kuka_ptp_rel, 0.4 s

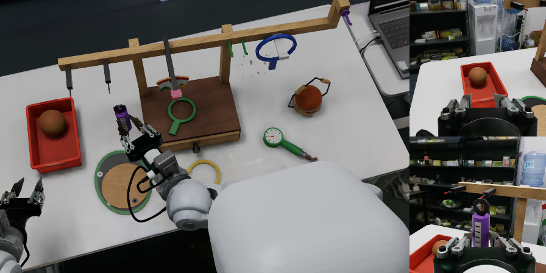R joints -23 71 -42 103 52 -15 56, 569 114 236, 92 32 -24, 32 -95 0, 30. L joints 61 1 9 -114 -82 -6 -13, 499 360 179, 83 -20 -53, -23 -97 0, 41. Camera -31 79 1314, 42 -12 -90, -27 -96 0

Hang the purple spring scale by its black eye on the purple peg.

R: PTP_REL {A1 -3.96, A2 -5.98, A3 -1.52, A4 8.31, A5 -2.00, A6 0.85, A7 2.73}
R: GRIP(0.0)
L: GRIP(39.6)
